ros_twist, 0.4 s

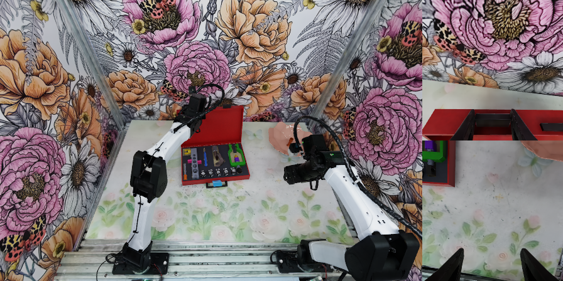R 267 -287 185, 34 6 -94, 17 -99 0, 68. L 606 125 255, 91 9 -41, 10 -99 0, 40. Camera -137 54 881, 65 -1 -76, -1 -100 1

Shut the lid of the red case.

right_twist: {linear: {x: 0.000, y: 0.000, z: 0.000}, angular: {x: 0.00, y: 0.00, z: 0.00}}
right_gripper: {position: 0.068}
left_twist: {linear: {x: -0.068, y: -0.006, z: 0.015}, angular: {x: -0.01, y: 0.12, z: -0.01}}
left_gripper: {position: 0.036}
